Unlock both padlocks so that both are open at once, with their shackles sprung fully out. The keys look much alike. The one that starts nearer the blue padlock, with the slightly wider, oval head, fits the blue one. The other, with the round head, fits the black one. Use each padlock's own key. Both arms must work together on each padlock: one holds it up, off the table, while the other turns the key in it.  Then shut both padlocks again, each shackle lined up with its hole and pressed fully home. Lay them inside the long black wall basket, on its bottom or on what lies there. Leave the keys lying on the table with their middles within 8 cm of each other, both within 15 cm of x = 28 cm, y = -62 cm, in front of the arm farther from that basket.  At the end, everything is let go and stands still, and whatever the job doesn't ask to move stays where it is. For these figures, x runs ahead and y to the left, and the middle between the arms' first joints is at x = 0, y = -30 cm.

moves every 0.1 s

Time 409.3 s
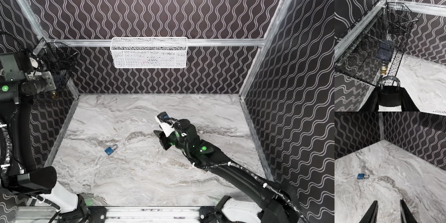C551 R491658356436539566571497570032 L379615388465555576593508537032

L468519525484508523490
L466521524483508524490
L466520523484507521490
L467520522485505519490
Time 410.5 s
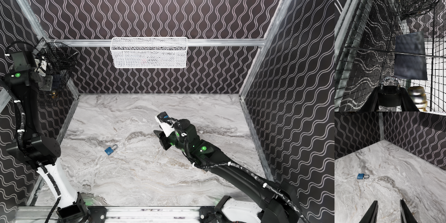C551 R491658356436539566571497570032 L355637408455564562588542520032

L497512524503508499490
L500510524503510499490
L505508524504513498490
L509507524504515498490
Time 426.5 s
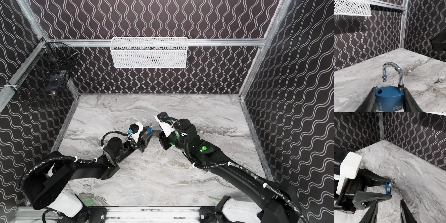C551 R491658356436539566571497570032 L483673367570503572572499430037

L501497501
L500498501
hold
hold
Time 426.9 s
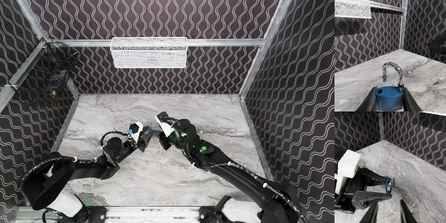C551 R491658356436539566571497570032 L483672367570502572572499430037

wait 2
R496502504
R492504507500499500500
R485506514499498500500
R481505518499497501500 L500502501
R479500520499497502500
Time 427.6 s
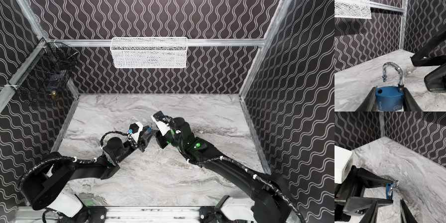C551 R488662359437542565570498571032 L483672367570502572572499430037

R479499519500497502500
R482498517501497502500 L500502500
R485499515501498502500 L500503500
R490498512 L500503500
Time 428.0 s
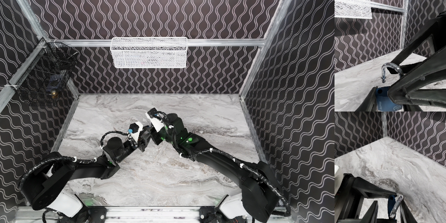C551 R481665364434543562568499573032 L483672367569502572572499431037

R492496509 L500502500
R496494507502500502468
R498494505502500502468
R498494503502500502487
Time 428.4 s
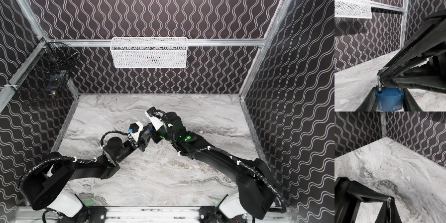C551 R481665366435543562569499573005 L483672367569502572572499431037

R498494502
R498494502
R498494502
R498495502
R498495502
R498495502501500502526
R499495502501500502526
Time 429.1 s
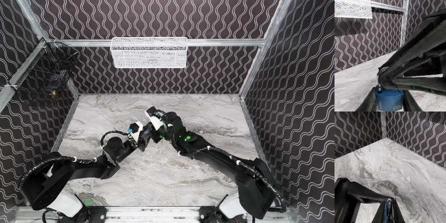C551 R480664366434541563569499573020 L483672368569502572572499431037

R499496501501500501519
hold
R502505499
R502505499
R506503495498500498505
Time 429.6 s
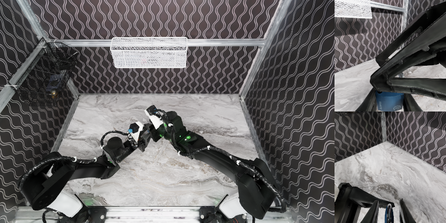C551 R480662367433539564569499573030 L483672367569502572572499431037

R509501492498500498505
R516497486498500498511
R521492480498500499509
R524493477495501505514
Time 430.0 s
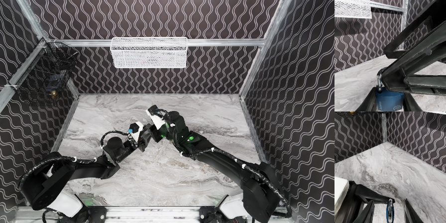C551 R482658364433538563568499573044 L483672367569502572572499431037

R524501477490502509510
R521516482479506520517
R516522486471509531512
R512522489465511542519
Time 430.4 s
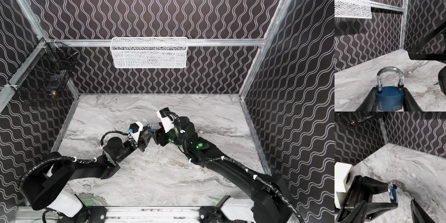C551 R488662359430536562571526566066 L483672367569502572572499431037

R508515491463513550513
R505506493463515554515
R502499495464515556508
R500496497466516556510
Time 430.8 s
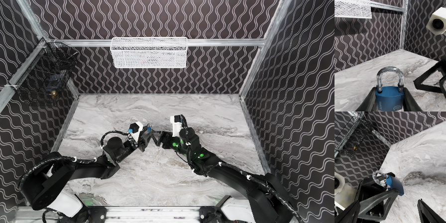C551 R489669357426526562555577534084 L483672367569502572572499431037

R499497499467516555506
R496501503471515548507
R495502507474513542500
R492497514483511530500
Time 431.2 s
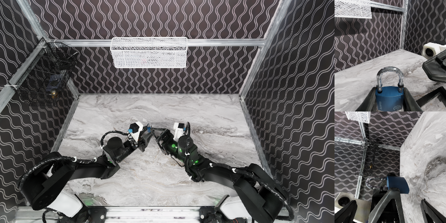C551 R485671357426513565519598501092 L483672367569502572572499431037

R490495518490509520500
R487494521496506512500
R484490522500505507500
R488491518502503504500
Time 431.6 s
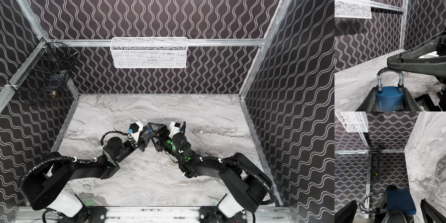C551 R480670364427509568506600493092 L483672367569502572572499431037

R492494512502503502500
R497498506502502501500
R500500503
hold
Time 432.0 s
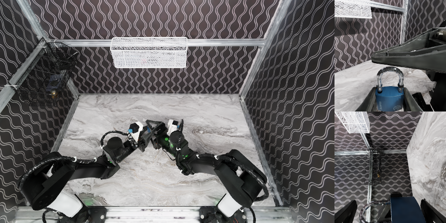C551 R478670366427508568505600494092 L483672367569502572572499431037

hold
R502500501
hold
R501501501
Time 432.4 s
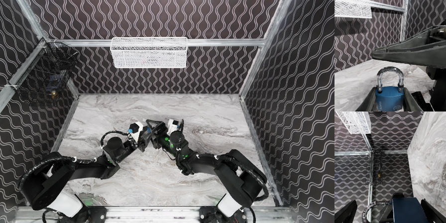C551 R478669366428507569504600494092 L483672367569502572572499431037

R501502500
R501502500
R501502500
R501502500
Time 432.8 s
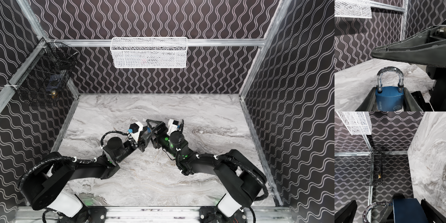C551 R479669366429506570504600495092 L483672367569502572572499431037

R500502499
R500502499
R500503499
R500502499
